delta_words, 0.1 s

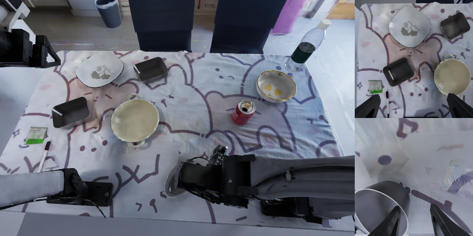R 50 579 73, -21 97 13, 85 25 -46, 44. L -348 309 323, 4 89 46, 100 -2 -5, 92. Camera 617, -2 89 46, 100 3 0

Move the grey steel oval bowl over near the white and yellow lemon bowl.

R left 12 down 7 away 5 tipleft 3 close 1
